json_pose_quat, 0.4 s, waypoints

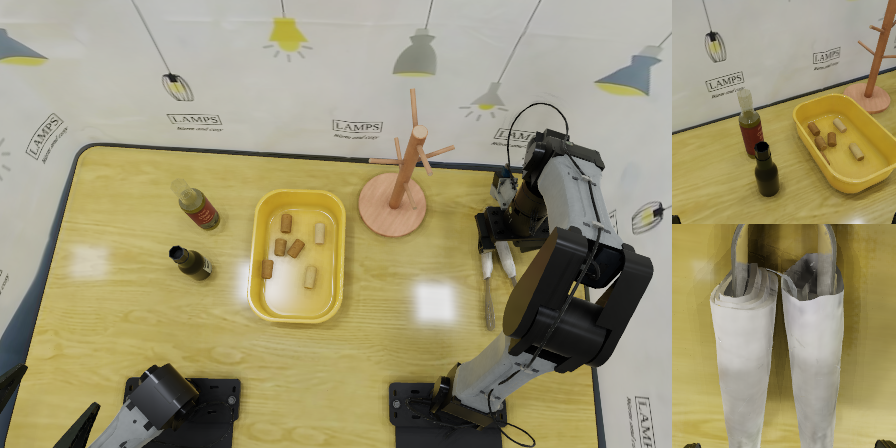R 273 -340 44, -26 0 -97, 6 -100 -2, 77. L 27 268 326, 87 -39 -29, -42 -91 -4, 92. Camera 64 -39 840, 30 1 -95, 2 -100 0
{"right": {"position": [0.273, -0.340, 0.044], "rotation": [0.006, -0.991, -0.034, 0.129], "gripper": 0.077}, "left": {"position": [0.027, 0.268, 0.326], "rotation": [0.112, 0.783, -0.182, 0.584], "gripper": 0.092}}

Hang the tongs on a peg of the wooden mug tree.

{"right": {"position": [0.271, -0.339, 0.023], "rotation": [0.004, -0.988, -0.025, 0.150], "gripper": 0.076}, "left": {"position": [0.026, 0.268, 0.327], "rotation": [0.112, 0.783, -0.183, 0.585]}}
